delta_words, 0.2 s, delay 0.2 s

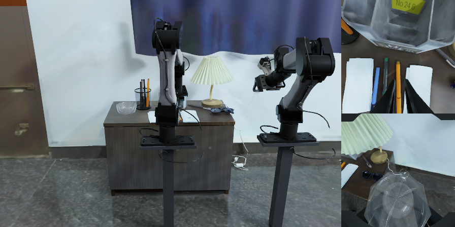R 410 378 1329, -25 59 77, 96 1 30, 60. L 22 466 1371, 0 87 49, 98 -10 17, 21. Camera 691, 0 35 94, 100 1 0

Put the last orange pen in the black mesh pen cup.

R right 0 tipaway 0 close 11 L down 4 near 4 tipnear 3 open 1
